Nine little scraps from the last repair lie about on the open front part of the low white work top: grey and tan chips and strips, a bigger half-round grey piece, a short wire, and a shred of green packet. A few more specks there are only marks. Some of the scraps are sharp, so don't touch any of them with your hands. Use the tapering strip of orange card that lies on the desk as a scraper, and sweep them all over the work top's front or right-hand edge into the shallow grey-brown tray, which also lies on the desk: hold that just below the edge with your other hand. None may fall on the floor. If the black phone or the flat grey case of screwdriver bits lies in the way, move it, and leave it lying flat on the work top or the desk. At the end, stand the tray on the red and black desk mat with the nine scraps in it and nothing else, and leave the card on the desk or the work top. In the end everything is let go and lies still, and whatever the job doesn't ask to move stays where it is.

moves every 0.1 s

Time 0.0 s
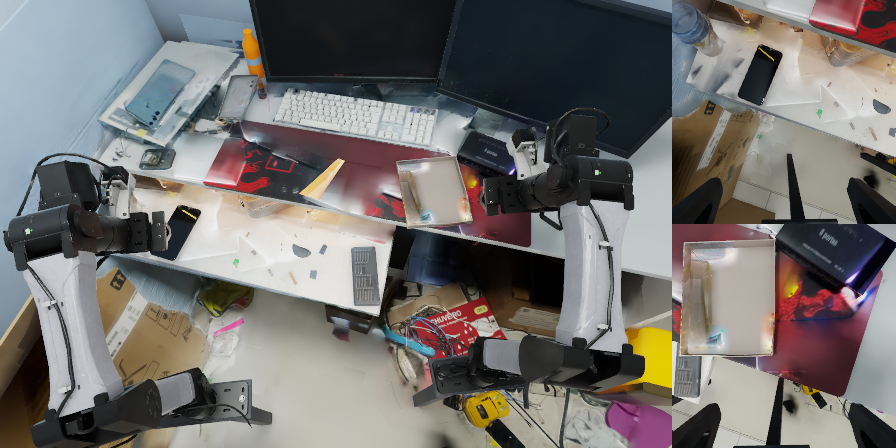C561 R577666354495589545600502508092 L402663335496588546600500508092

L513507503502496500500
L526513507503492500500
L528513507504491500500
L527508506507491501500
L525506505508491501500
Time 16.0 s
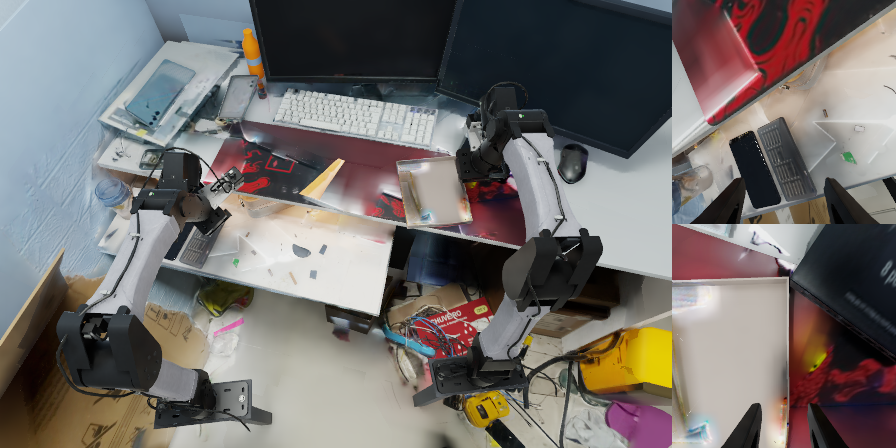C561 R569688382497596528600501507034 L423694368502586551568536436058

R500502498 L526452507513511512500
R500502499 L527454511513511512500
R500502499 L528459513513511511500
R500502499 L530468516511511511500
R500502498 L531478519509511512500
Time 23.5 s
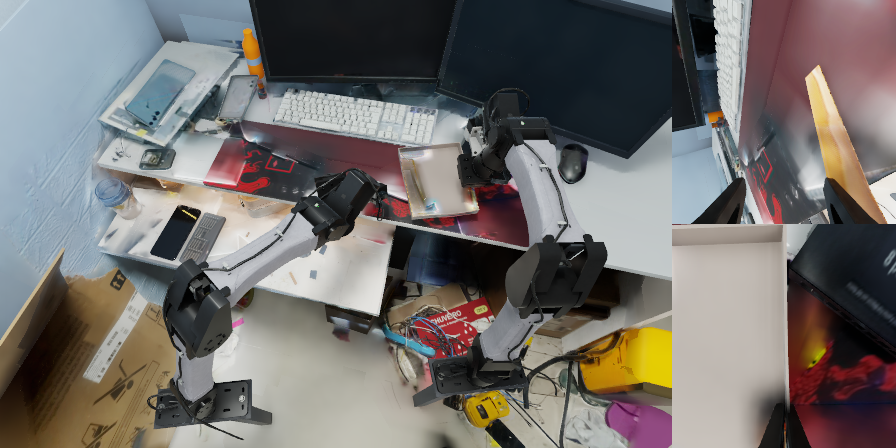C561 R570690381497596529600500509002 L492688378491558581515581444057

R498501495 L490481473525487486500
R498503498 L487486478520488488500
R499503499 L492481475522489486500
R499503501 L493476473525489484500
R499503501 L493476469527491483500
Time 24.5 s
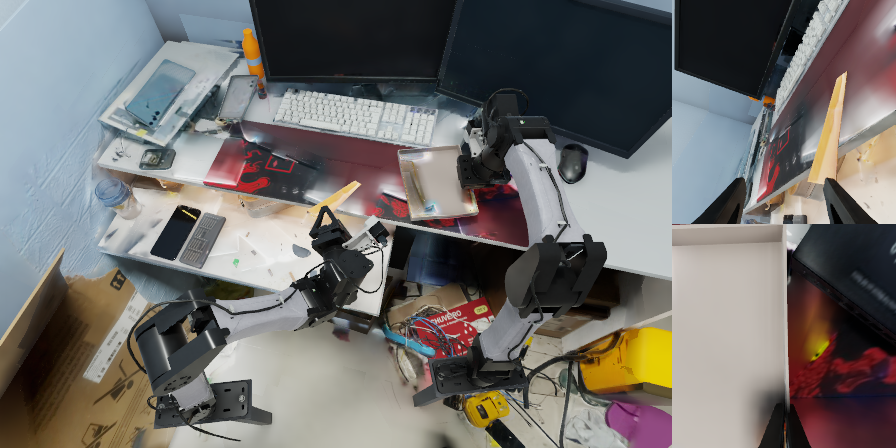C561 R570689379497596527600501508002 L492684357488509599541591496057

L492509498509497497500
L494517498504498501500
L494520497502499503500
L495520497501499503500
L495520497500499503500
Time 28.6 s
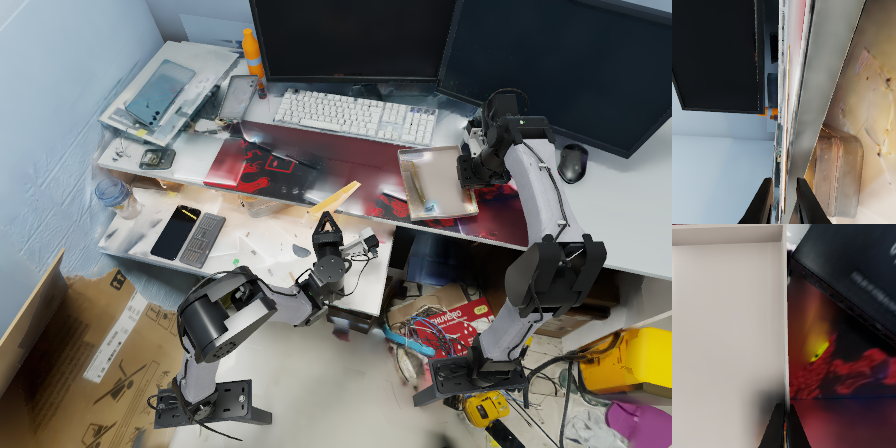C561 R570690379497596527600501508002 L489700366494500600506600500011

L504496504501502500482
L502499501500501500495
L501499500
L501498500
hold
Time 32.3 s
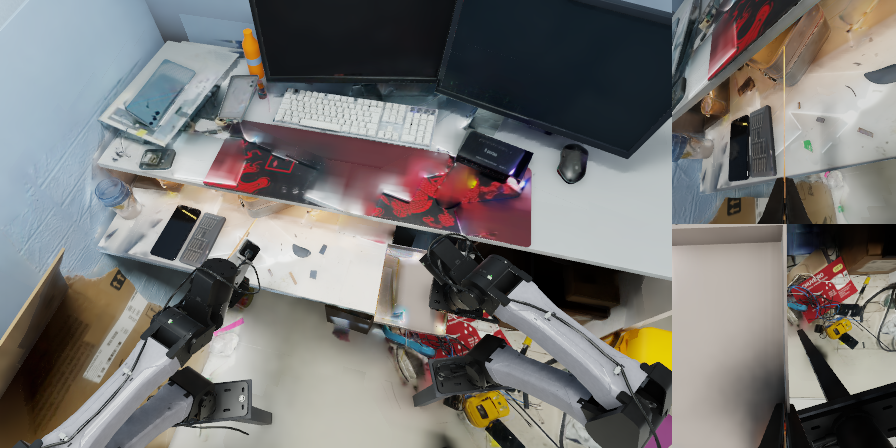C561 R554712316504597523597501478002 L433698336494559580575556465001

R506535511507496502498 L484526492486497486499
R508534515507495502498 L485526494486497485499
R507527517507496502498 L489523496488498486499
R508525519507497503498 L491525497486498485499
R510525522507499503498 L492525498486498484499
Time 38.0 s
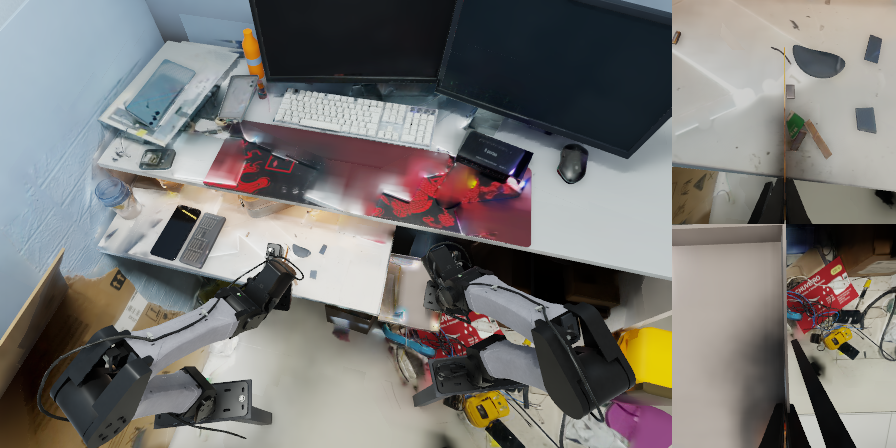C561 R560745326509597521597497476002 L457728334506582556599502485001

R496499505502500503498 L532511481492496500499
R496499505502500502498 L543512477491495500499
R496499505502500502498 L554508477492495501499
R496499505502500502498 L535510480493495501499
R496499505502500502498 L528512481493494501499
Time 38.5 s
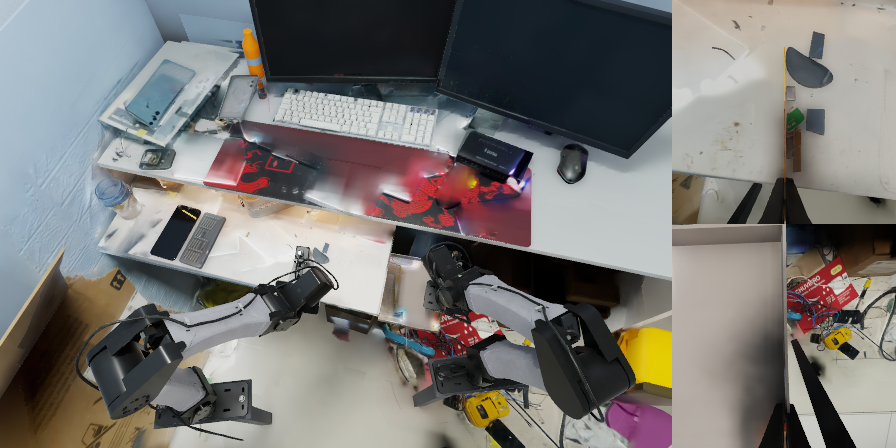C561 R560745326509597521597497476002 L473728332506583555599502486001

R496499505502500502498 L531512482493495502499
R496499505502500502498 L531511482493496501499
R496499505502500502498 L536511481492497500499
R496499505502500502498 L537508481492496500499
R496499505502500502498 L535508482492497500499
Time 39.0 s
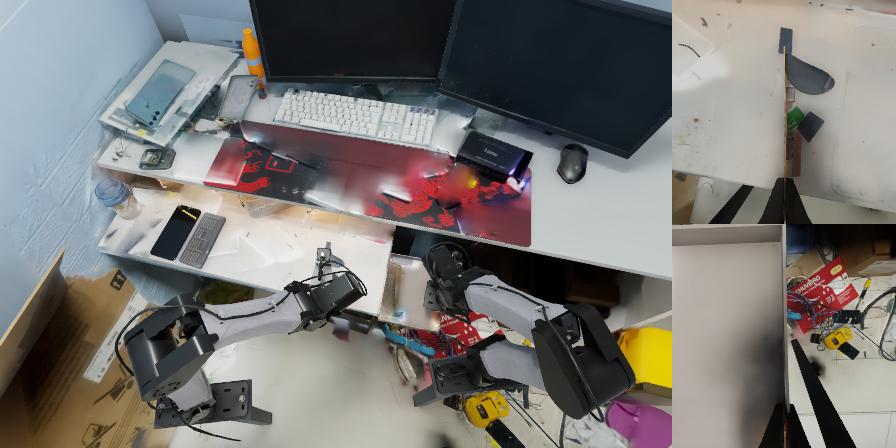C561 R560745326509597521597497476002 L484729331502583555600504491001

R496499505502500502498 L538507482493498499499
R496499505502500502498 L537507484494497500499
R496499505502500502498 L537506485494497499499
R496499505502500502498 L541505486495498497499
R496499505502500502498 L540504488495497495499
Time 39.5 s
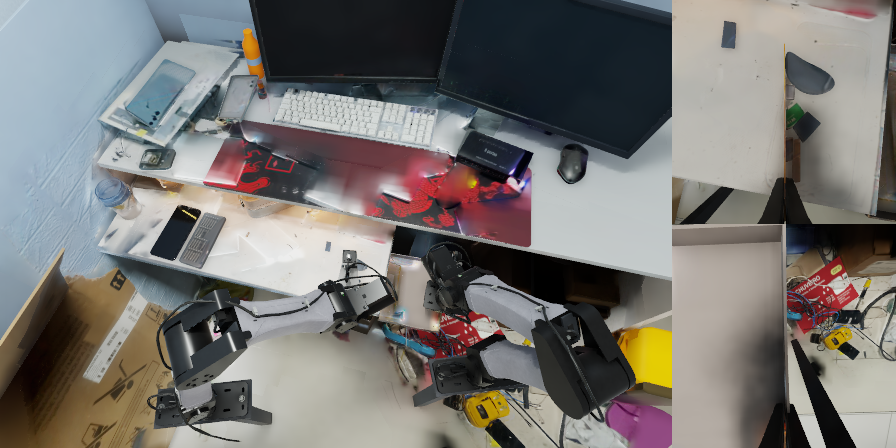C561 R560745326509597521597497476002 L501729329503585553600501492001

R496499505502500502498 L545503489496497494499
R496499505502500502498 L548504490497498491499
R496499505502500502498 L549505490497498488499
R496499505502500502498 L547506492497498487499
R496499505502500502498 L552507492497498483499
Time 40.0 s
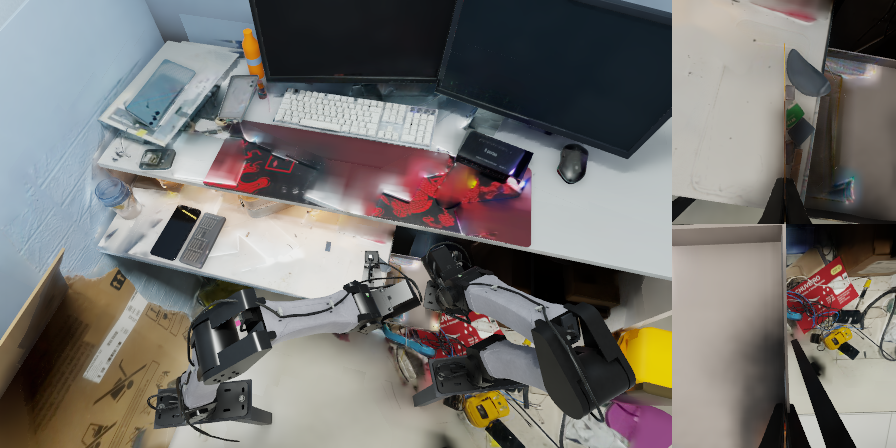C561 R560745326509597521597497476002 L516729328512585552599490494001

R496499505502500502498 L557509491496498480499
R496499505502500502498 L552509490496499480499
R496499505502500502498 L538508491496499486499
R496499505502500502498 L524505492497499491499
R496499505502500502498 L512474496501502497499
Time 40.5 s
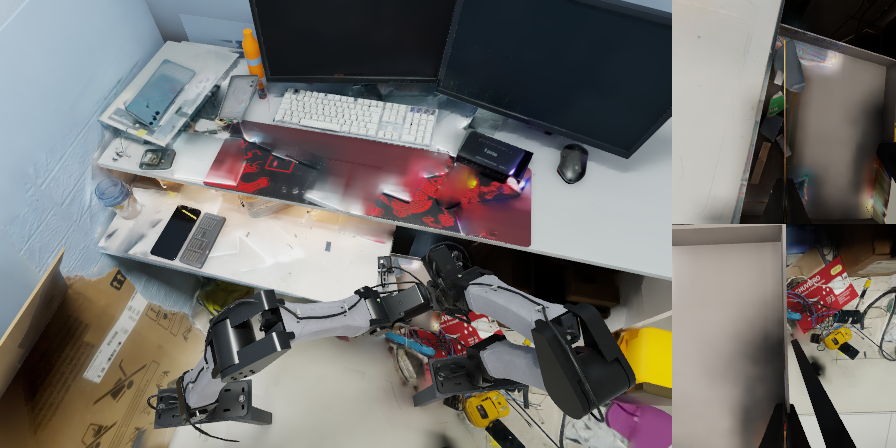C561 R560745326509597521597497476002 L527733326524585547597475495001

R496499505502500502498 L507446499505505500499
R496499505502500502498 L486436504507511503499
R496499505502500503498 L465431507509516503499
R496499505502500502498 L457442508509514502499
R496499505502500502498 L461461511507509502499
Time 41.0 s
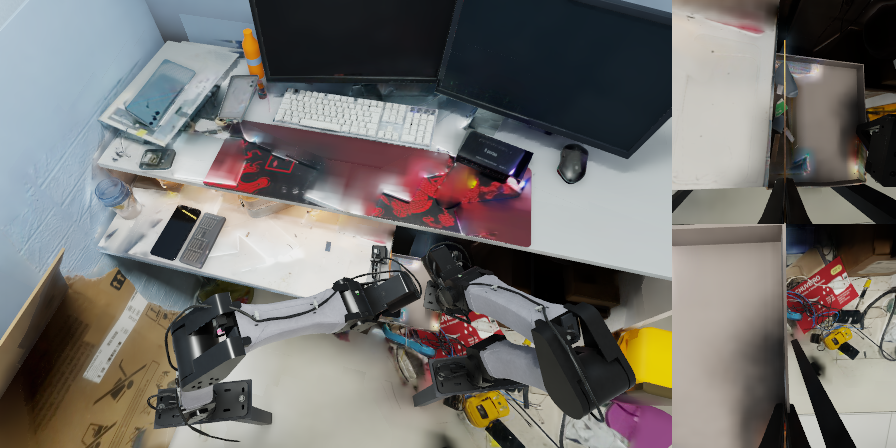C561 R560745326509597521597497476002 L520717326529583548595477481001

R496499505502500502498 L474479511506505502499
R496499505502500502498 L482489506504504502499
R496499505502500502498 L487486505504502500499
R496499505502500502498 L492479507505501497499
R496499505502500502498 L494476508506500496499
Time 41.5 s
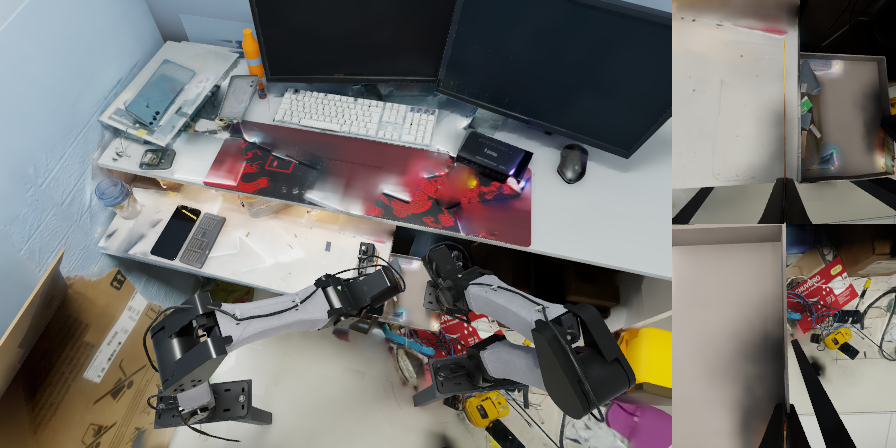C561 R560745326509597521597497476002 L512718327527585546596483476001

R496499505502500502498 L494478508505500496499
R496499505502500502498 L494481508505500496499
R496499505502500502498 L494481509505500495499
R496499505502500502498 L497482508505500495499
R496499505502500502498 L501480507505499494499
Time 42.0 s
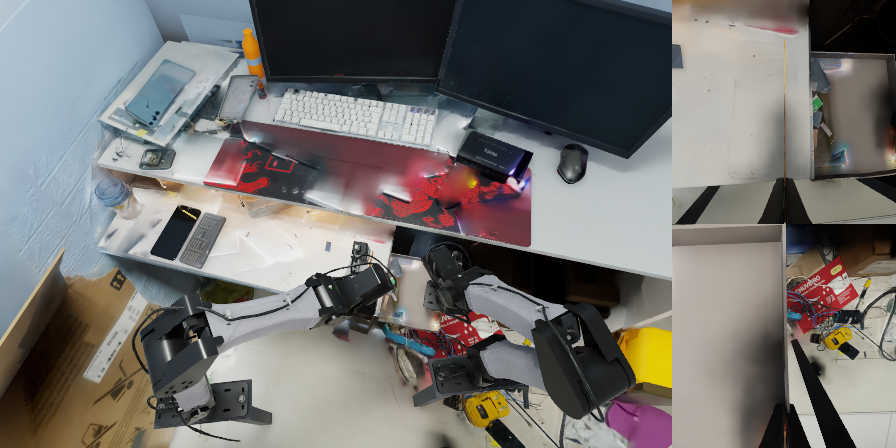C561 R560745326509597521597497476002 L508718327526585546595484475001

R496499505502500502498 L504481507506499494499
R496499505502500502498 L504483506505499495499
R496499505502500502498 L504484506505499495499
R496499505502500502498 L500500500500500500499
R496499505502500502498
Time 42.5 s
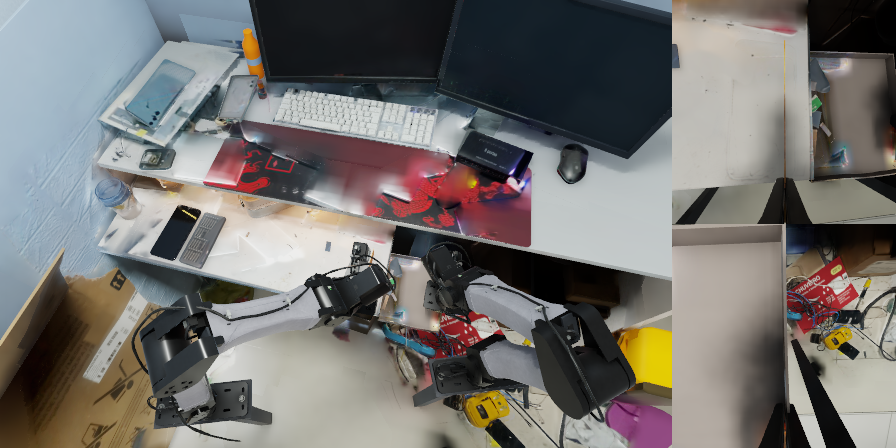C561 R560745326509597521597497476002 L508719327527585546595483475001

R496499505502500502498
R496499505502500502498 L500497502
R496499505502500502498 L499497503
R496499505502500502498 L499497503
R496499505502500502498 L499497503
R496499505502500502498 L499497503
R496499505502500502498 L499497503
R496499505502500502498 L499497503
R496499505502500502498 L499497503
R496499505502500502498 L500497503
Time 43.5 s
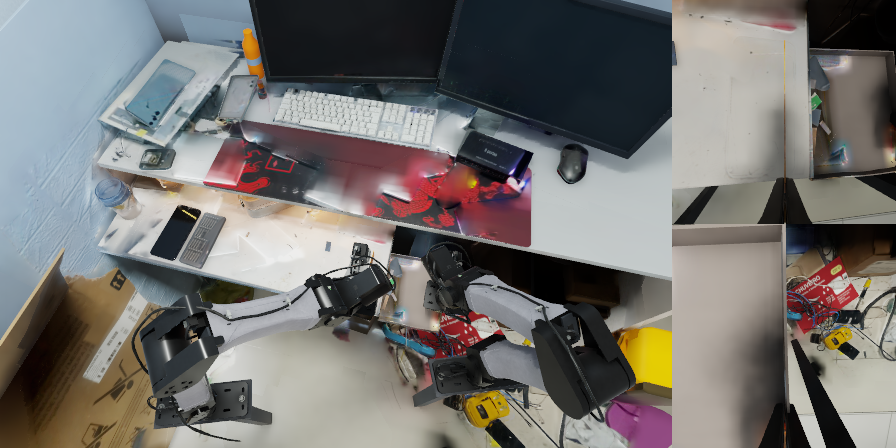C561 R560745326509597521597497476002 L508719327527585545595483474001

R496499505502500502498 L500498502
R496499505502500503498 L500498502
R496499505502500502498 L501498501
R496499505502500502498 L501498501
R496499505502500502498 L501498501
R496499505502500502498 L501498501
R496499505502500502498 L502498501
R496499505502500502498 L502498501
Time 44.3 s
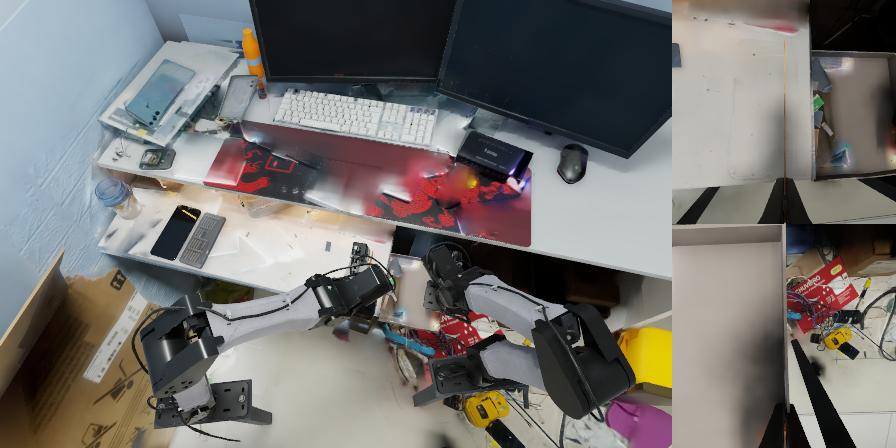C561 R560745326509597521597497476002 L508719327527585546595484475001

R496499505502500502498 L501498500
R496499505502500502498
R496499505502500502498
R496499505502500502498
R496499505502500502498 L486500505500501501499
R496499505502500502498 L472501510500501502499
R496499505502500502498 L459501513500502503499
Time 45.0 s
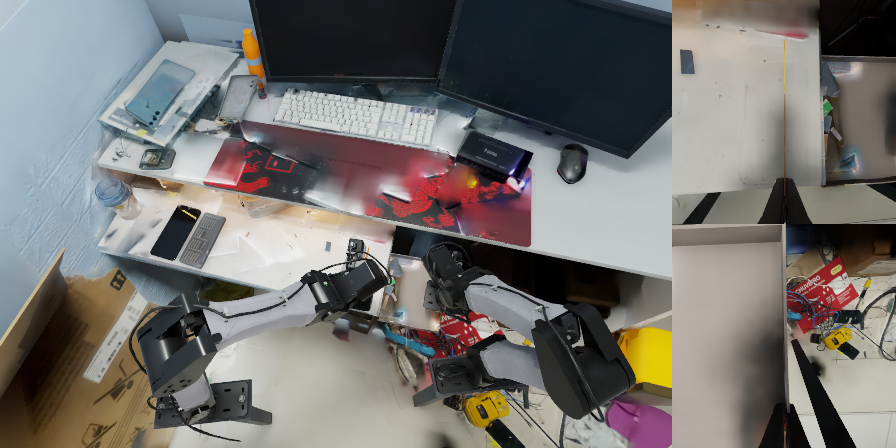C561 R560745326509597521597497476002 L503719330524585547596487476001

R496499505502500502498 L455500511500502502499
R496499505502500502498 L459497509500503501499
R496499505502500502498 L463498507499503500499
R496499505502500502498 L476500503499504499499
R496499505502500502498 L475501502498504499499
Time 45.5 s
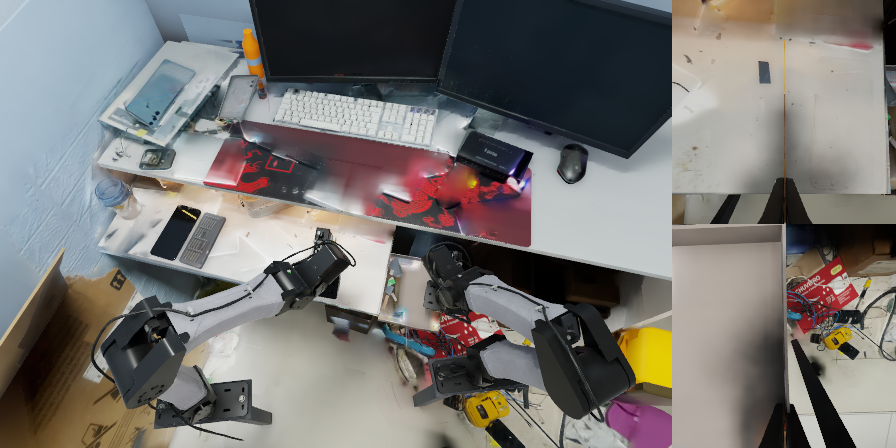C561 R560745326509597521597497476002 L486718336518586548597492478001

R496499505502500502498 L473502503498504498499
R496499505502500502498 L465502506498503498499
R496499505502500502498 L476500504499503497499
R496499505502500502498 L479499504500504497499
R496499505502500502498 L477500505500504498499
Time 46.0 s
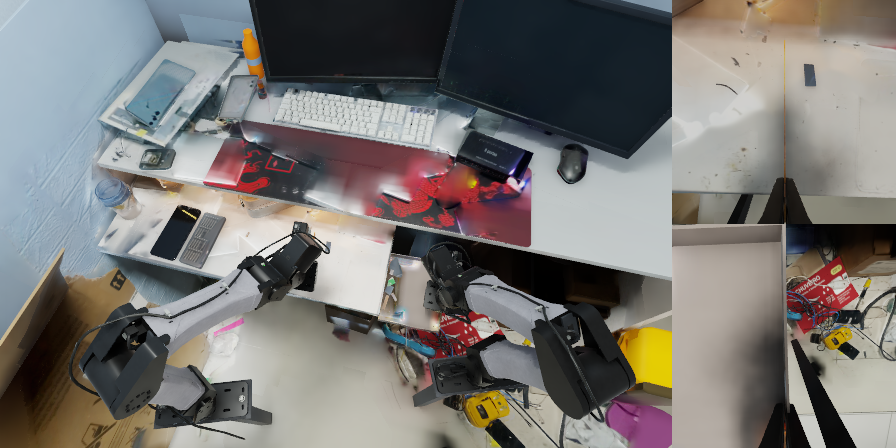C561 R560745326509597521597497476002 L473719340514587548598495480001

R496499505502500502498 L468501508499503498499
R496499505502500502498 L477500505500503497499
R496499505502500502498 L479500504500504497499
R496499505502500502498 L478501504500504497499
R496499505502500502498 L471501508500503497499
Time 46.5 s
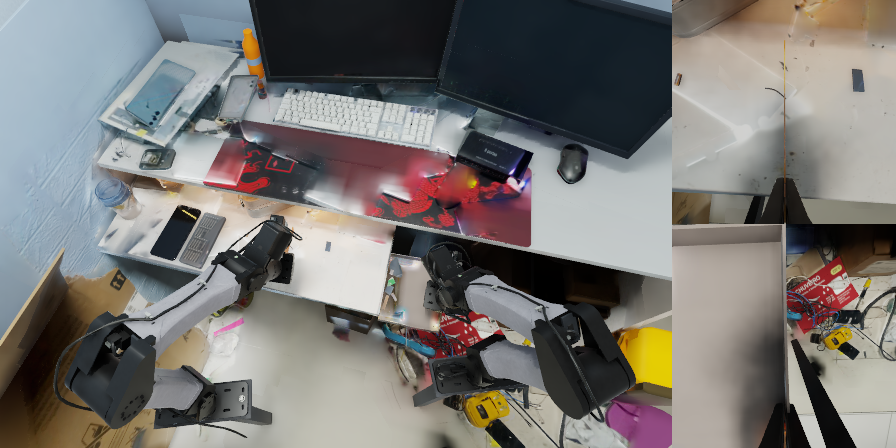C561 R560745326509597521597497476002 L459719344511587548598497482001

R496499505502500502498 L478501506501503497499
R496499505502500502498 L481500506501504497499
R496499505502500502498 L480500507501505497499
R496499505502500502498 L472500511501504497499
R496499505502500502498 L479500508502503497499
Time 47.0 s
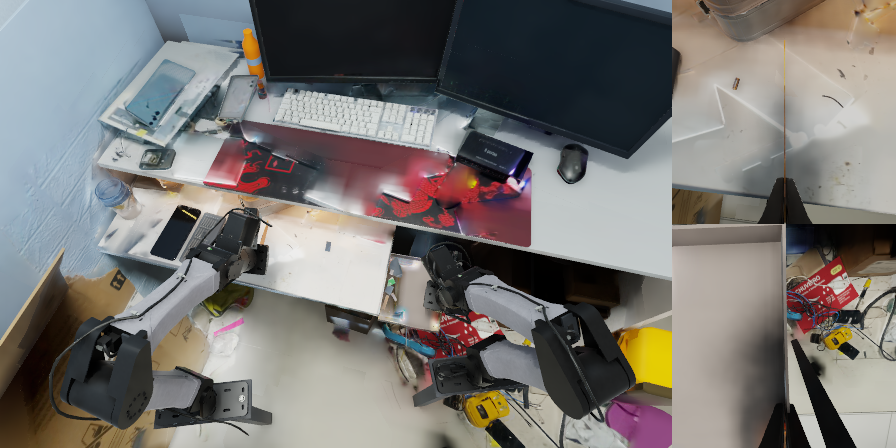C561 R560745326509597521597497476002 L441719350505588547599501488001

R496499505502500502498 L482499508503504497499
R496499505502500502498 L482498511504504496499
R496499505502500502498 L475497515504502496499
R496499505502500502498 L480497513504502496499
R496499505502500502498 L483500515505502496499
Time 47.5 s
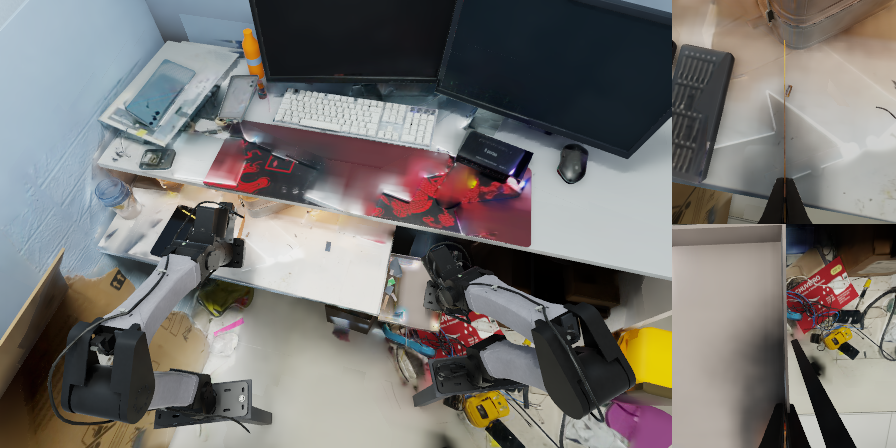C561 R560745326509597521597497476002 L428719353501587549600503492001

R496499505502500502498 L484503519505501496499
R496499505502500502498 L480506522505499496499
R496499505502500502498 L487506519504500496499
R496499505502500502498 L500510513504503495499
R496499505502500502498 L508512510504505495499
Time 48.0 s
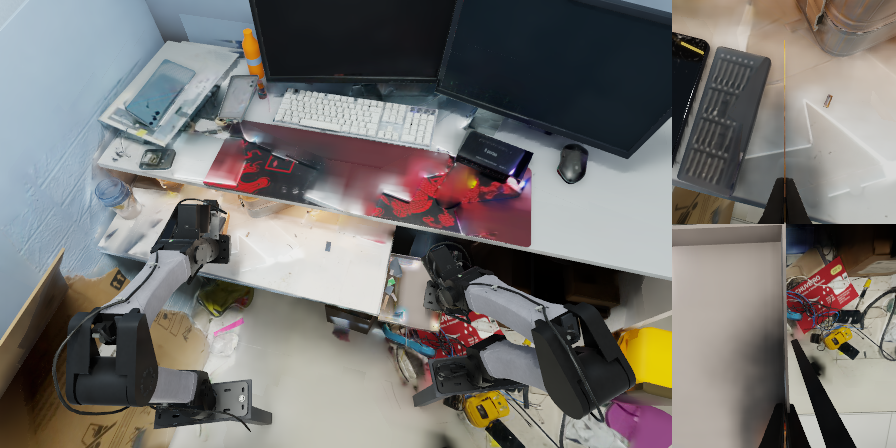C561 R560745326509597521597497476002 L418721357498587550600504496001

R496499505502500502498 L511516506503505495499
R496499505502500502498 L510519502502504495499
R496499505502500502498 L509519497500503495499
R496499505502500502498 L509516497500503495499
R496499505502500502498 L509515497500503495499
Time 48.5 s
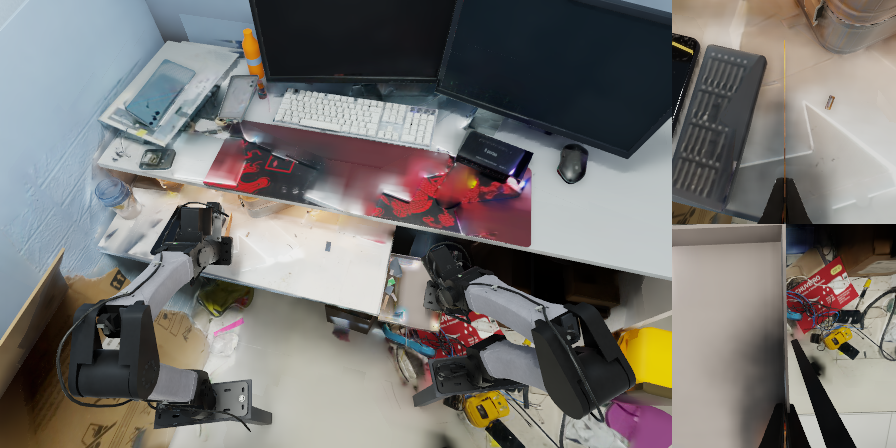C561 R560745326509597521597497476002 L419725358498586550600505495001

R496499505502500502498 L509515495500503495499
R496499505502500502498 L509516494499503495499
R496499505502500502498 L509516494499503495499
R496499505502500502498 L509513496500503495499
R496499505502500502498 L509511497500503495499
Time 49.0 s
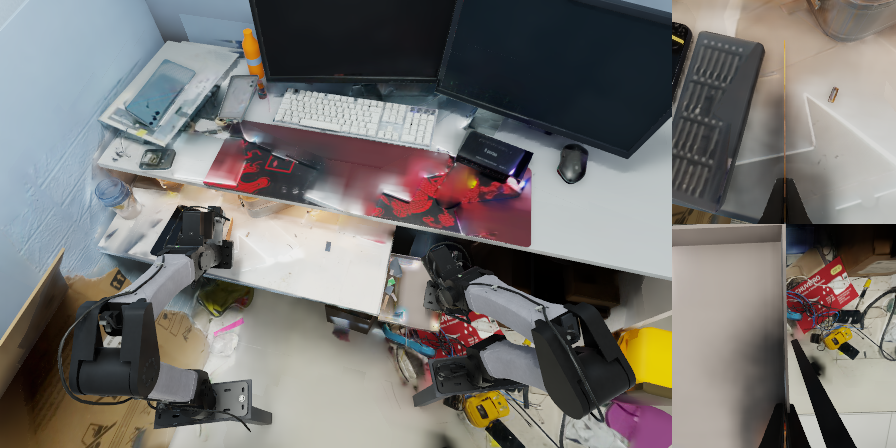C561 R560745326509597521597497476002 L419728356498587549600504495001

R496499505502500502498 L509509498500503495499
R496499505502500502498 L509508498500503495499
R496499505502500502498 L509508498500503495499
R496499505502500502498 L509508498500503495499
R496499505502500502498 L508507498500502495499
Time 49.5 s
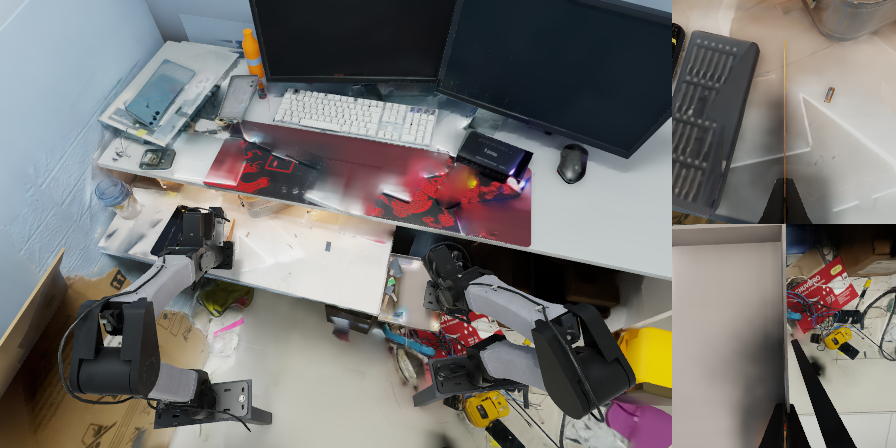C561 R560745326509597521597497476002 L419729357500587550600503494001

R496499505502500502498 L506506497500502496499
R496499505502500502498 L505506497499501497499
R496499505502500502498 L505506496
R496499505502500502498 L504506495
R496499505502500502498 L504506495
R496499505502500502498 L512504497497502499499
R496499505502500502498 L520501499497503499499
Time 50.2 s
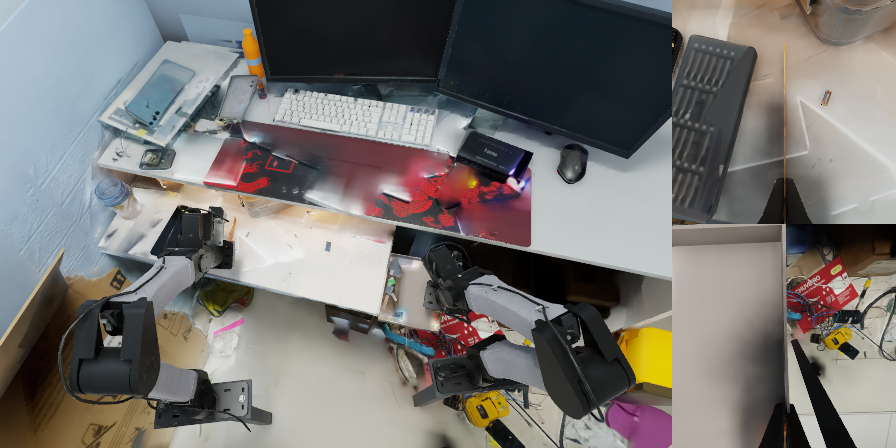C561 R560745326509597521597497476002 L420729357502586551600502493001

R496499505502500502498 L532501497496503499499
R496499505502500502498 L545501494496504499499
R496499505502500502498 L538499493496503499499
R496499505502500502498 L552501490495503500499
R496499505502500502498 L563502488495505501499
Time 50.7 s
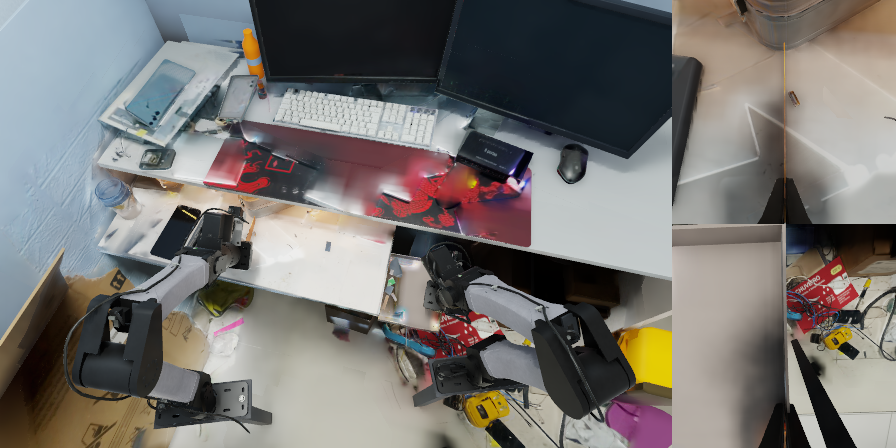C561 R560745326509597521597497476002 L435729357509586551599500484001

R496499505502500502498 L539502490495501502499
R496499505502500502498 L528504490496498502499
R496499505502500502498 L531506488495499502499
R496499505502500502498 L532505487495500503499
R496499505502500502498 L536502486495502502499
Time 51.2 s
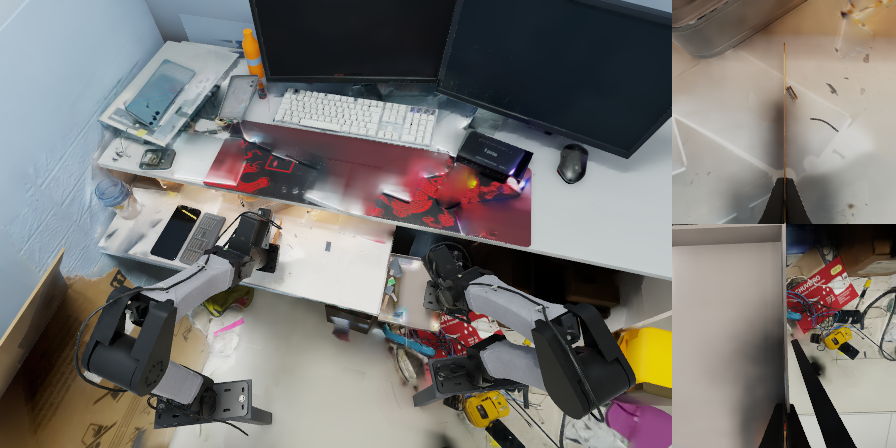C561 R560745326509597521597497476002 L450729356511585551598499479001

R496499505502500502498 L535501484495502503499
R496499505502500502498 L531503484495501503499
R496499505502500502498 L532504483495502503499
R496499505502500502498 L533505483495502503499
R496499505502500502498 L530507484495501503499
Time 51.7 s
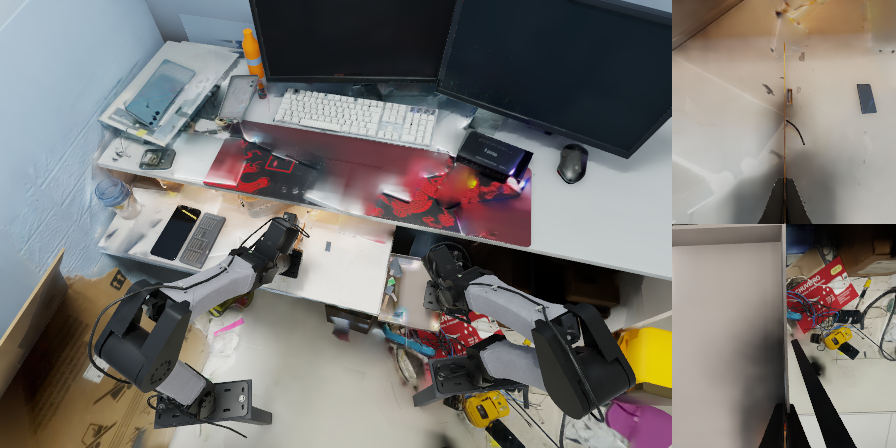C561 R560745326509597521597497476002 L465729353515586550596499472001

R496499505502500502498 L533505482495502503499
R496499505502500502498 L534507480495502503499
R496499505502500502498 L535505478494502504499
R496499505502500502498 L543504475495503504499
R496499505502500502498 L550503470494504505499
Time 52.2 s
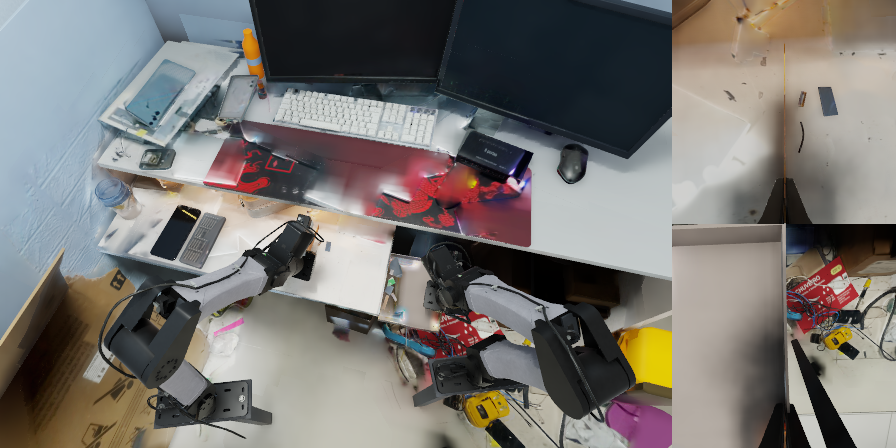C561 R560745326509597521597497476002 L472729352518585549595498469001

R496499505502500502498 L550503470495504507499
R496499505502500502498 L536505474495502505499
R496499505502500502498 L524507480495499505499
R496499505502500502498 L521506482496500505499
R496499505502500502498 L528505478496502505499
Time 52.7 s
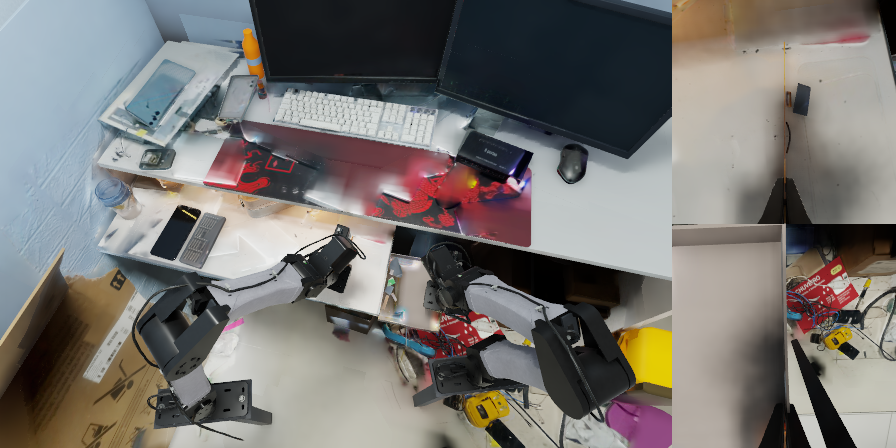C561 R560745326509597521597497476002 L494729344522586546592498460001

R496499505502500502498 L531507476495503504499
R496499505502500502498 L531506476495503503499
R496499505502500502498 L533507475494503500499
R496499505502500502498 L534508474493503498499
R496499505502500502498 L539509473493503496499
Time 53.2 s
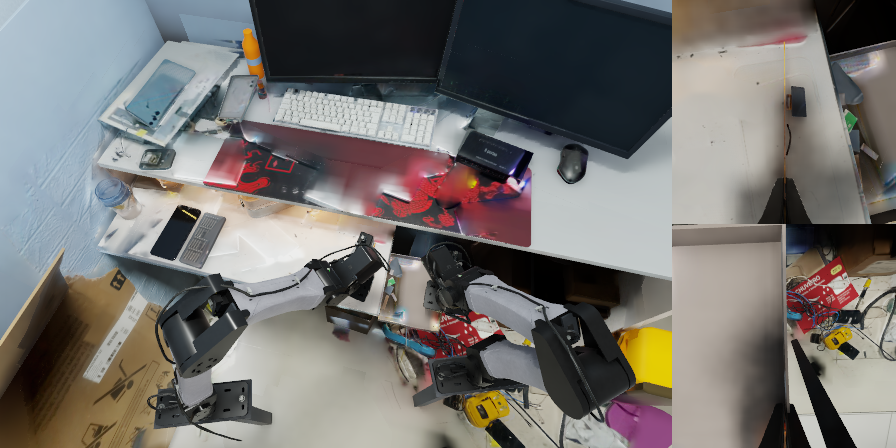C561 R560745326509597521597497476002 L508729339526586544589495455001

R496499505502500502498 L532511475493502497499
R496499505502500502498 L538509469490503493499
R496499505502500502498 L548507467488502489499
R496499505502500502498 L547506465488503487499
R496499505502500502498 L544508465487503488499
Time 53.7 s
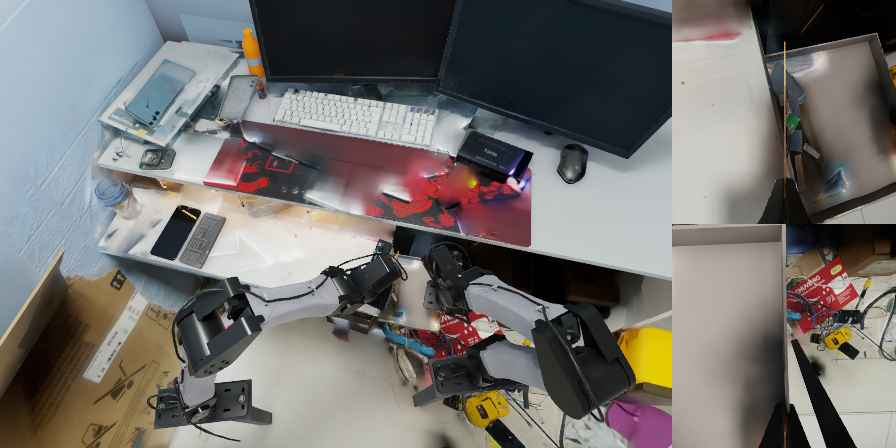C561 R560745326509597521597497476002 L521729332538584538587482453001

R496499505502500502498 L543512464488503489499
R496499505502500502498 L532513472490503493499
R496499505502500502498 L527512476492501494499
R496499505502500502498 L519497489497500495499
R496499505502500502498 L503472500501495499499
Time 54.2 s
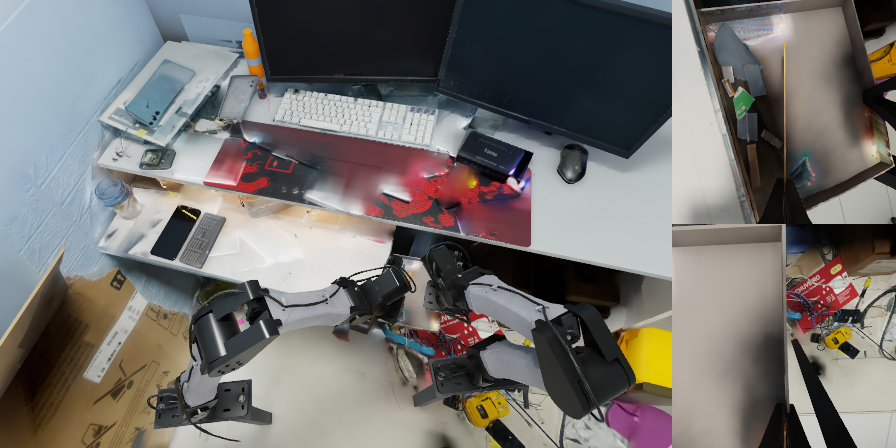C561 R560745326509597521597497475002 L528735324544585528584472453001

R496499505502500502498 L491453507505491504499
R496499505502500502498 L474443516507485505499
R496499505502500502498 L457435523511479505499
R496499505502500502498 L449433529513477502499
R496499505502500502498 L445440531513476501499
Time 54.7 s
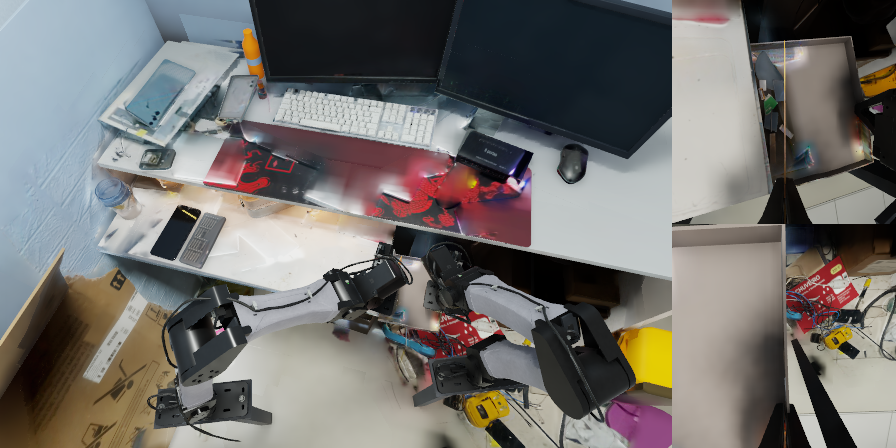C561 R560745326509597521597497475002 L520720327539585537590475463001

R496499505502500502498 L454462526509481503499
R496499505502500502498 L467481517507487504499
R496499505502500502498 L480491509505492504499
R496499505502500502498 L485492505505494503499
R496499505502500502498 L500500500500500500499
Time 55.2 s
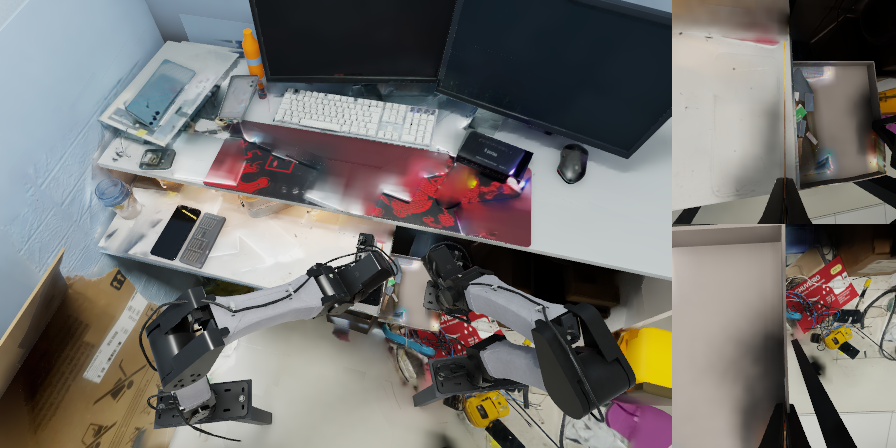C561 R560745326509597521597497475002 L513717331533585542593478471001

R496499505502500502498 L500500500
R496499505502500502498
R496499505502500502498 L499498502
R496499505502500502498 L499496504
R496499505502500502498 L500495504
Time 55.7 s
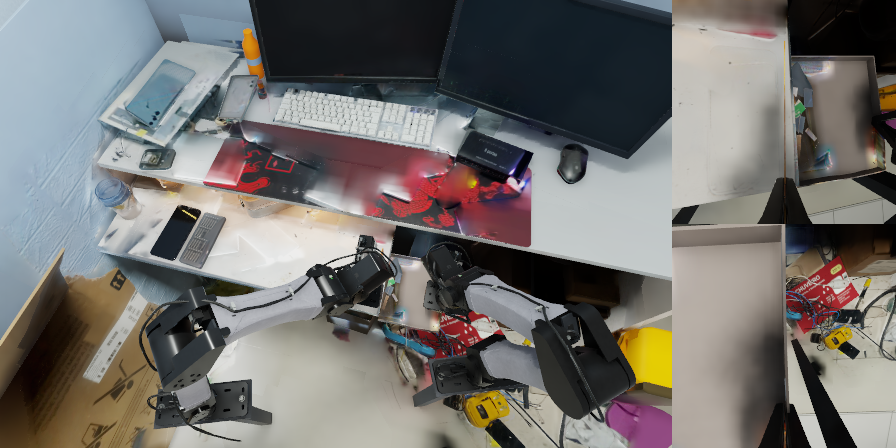C561 R560745326509597521597497475002 L513718330534585540593476471001

R496499505502500502498 L499495504
R496499505502500502498 L499495504
R496499505502500502498 L499495504
R496499505502500502498 L499495504
R496499505502500502498 L499495504
R496499505502500502498 L499496503
R496499505502500502498 L500496502
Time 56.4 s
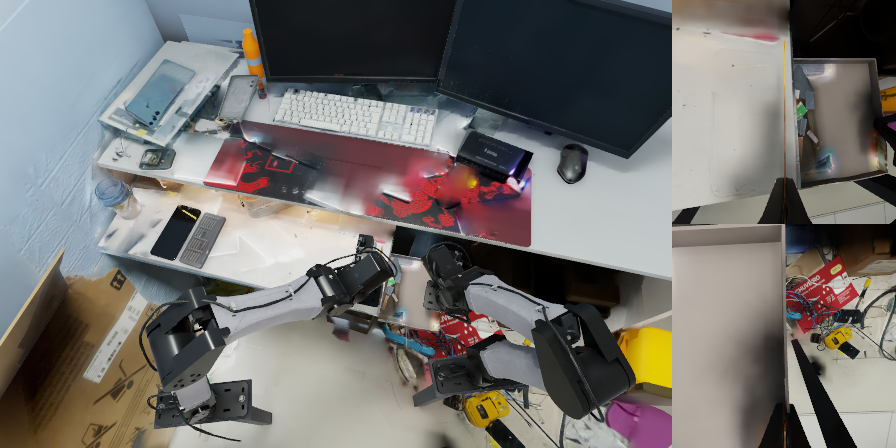C561 R560745326509597521597497475002 L512718330533585541593477471001

R496499505502500502498 L500496501
R496499505502500502498 L501496501
R496499505502500502498 L501496500
R496499505502500502498 L501497500
R496499505502500502498 L501497500
R496499505502500502498 L501497500
R496499505502500502498 L501497500
R496499505502500502498 L501497500
R496499505502500502498 L501497500
R496499505502500502498 L501497500
R496499505502500502498 L501498500
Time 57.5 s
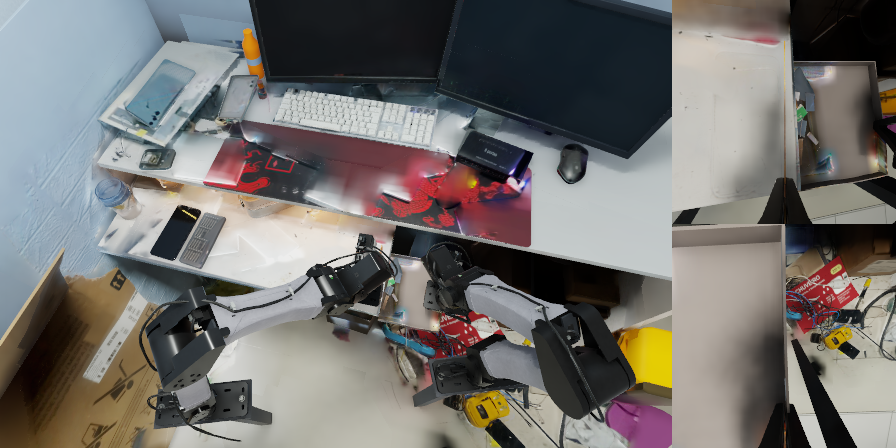C561 R560745326509597521597497475002 L513718331533584542593477471001

R496499505502500502498
R496499505502500502498
R496499505502500502498
R504499492499501501498 L494502505499500498499
R513498480495502500498 L488505510498501494499
R522498467492502499498 L483508515498501492499
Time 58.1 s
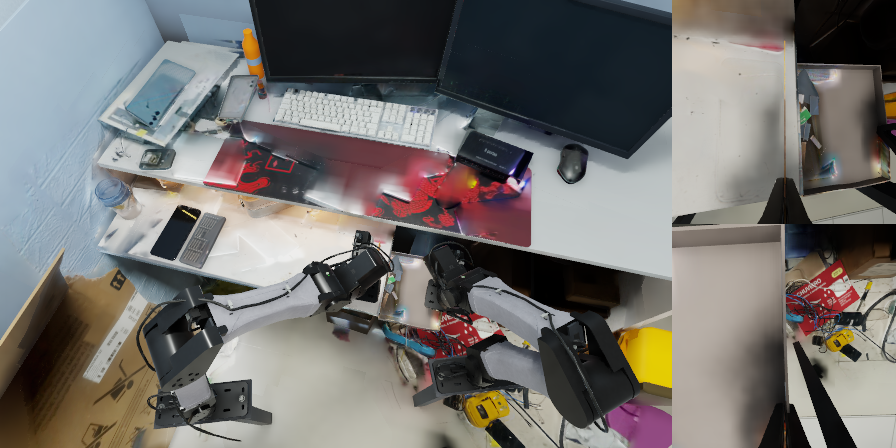C561 R560742327507597524597500474002 L510717334534583543593475473001

R521504464489502498498 L487509510498503492499
R520497457486501496498 L488514507498503493499
R519490450484500494498 L487518506497503493499
R520485450484500492498 L483520506497502493499
R518478454484499491498 L486521503497502495499
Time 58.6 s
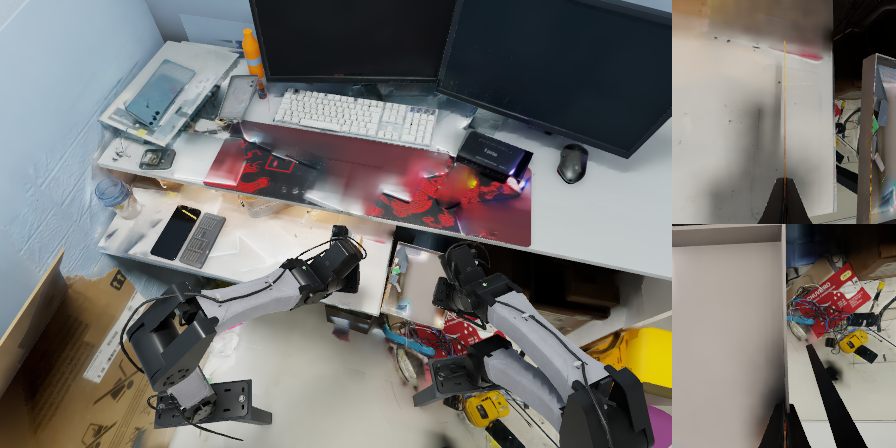C561 R560732325500595530595509470002 L500723339536583543593471479001

R516478456482498489498 L492521497497503496499
R514475457483497488498 L497521492497505497499
R516485460484498488498 L498519492497504498499
R519485461484499487498 L498515494497504498499
R520482463484499486498 L500512494498504498499
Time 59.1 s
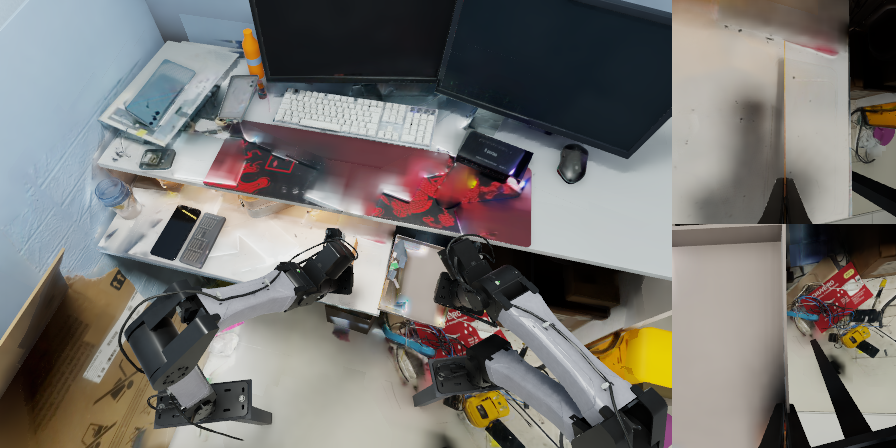C561 R557717321498596529595511471002 L498726339538582542593468479001

R518474466485499486498 L500512494498504499499
R520483470486499485498 L499512493497504500499
R521485471486498484498 L499512493497504500499
R521484472486496483498 L499512493497504500499
R518476476488494483498 L499511493497503500499
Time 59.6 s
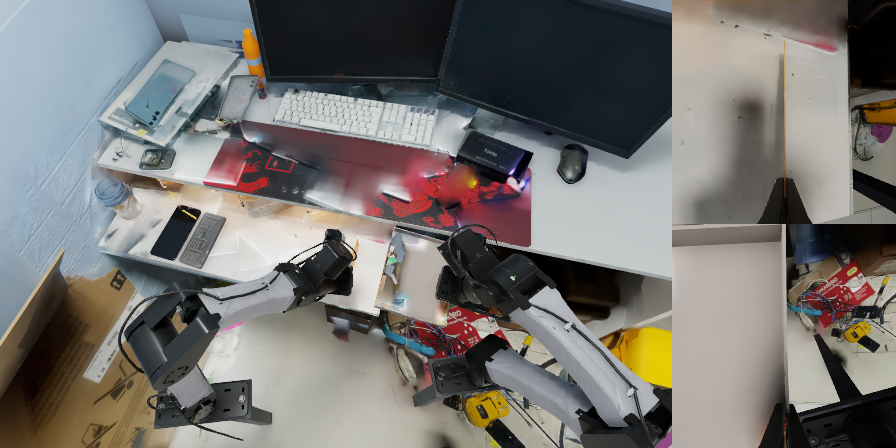C561 R553701319494595529595514473002 L498728339539582541592468477001

R520483479489495483498 L500508495
R521487487490495483498 L501505498499501500540
R520489494491495483498 L500504499500500500540
R516483502493493484498 L499504500500500501540
R517490500493493485498 L499504499499500501526
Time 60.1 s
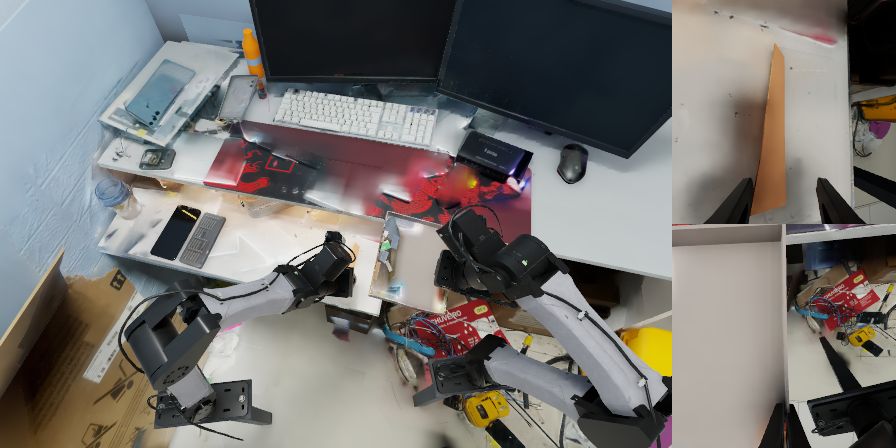C561 R549688322491594532596517476002 L499728338541582540591467476053

R521499508492494484498 L499503500499500501519
R525507516491496483498 L499503500499500501506
R524506525491496484498
R521509529491495486498
R519514533491495487498
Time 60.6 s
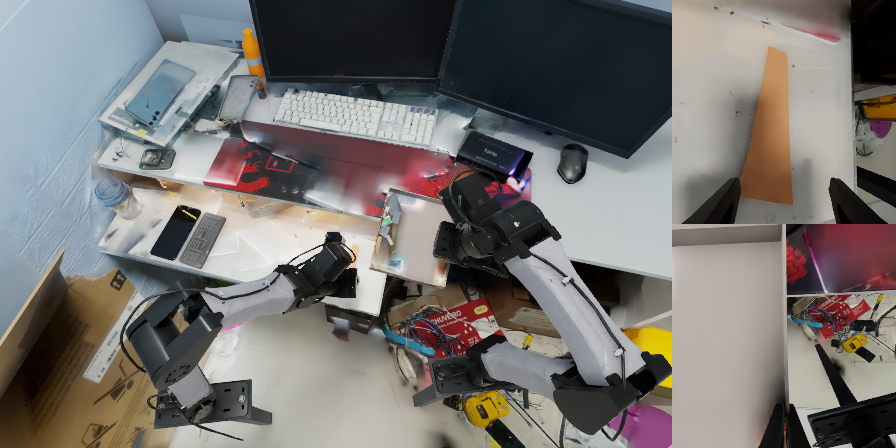C561 R551684335496595532596512474002 L498729338540583539591467476065

R519515534491495488498
R516516523491494489498
R515517524491494490498
R516517525490495491498
R517518533490496491498
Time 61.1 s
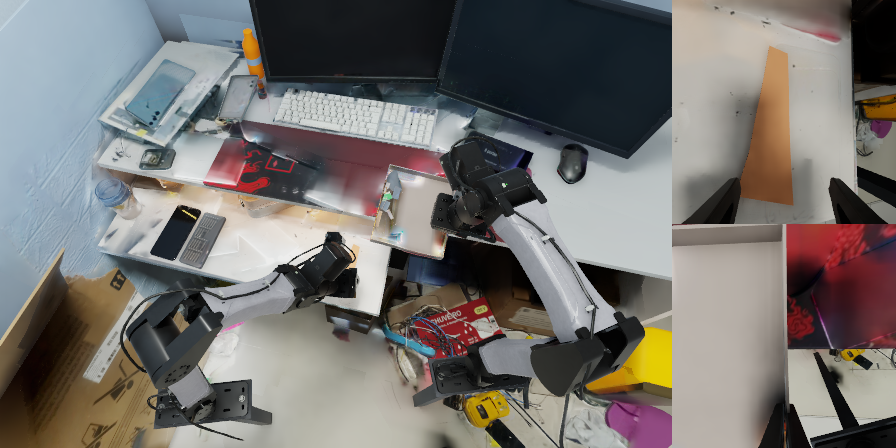C561 R552684351499595532596510473002 L498729338540583539591467476065

R516520524489496491498
R515521522489495491498 L492492496499500502500
R515520523489495491498 L484484493497501504500
R516521530490495492498 L477476490496501505500
R516523520489496492498 L483472492498501502500
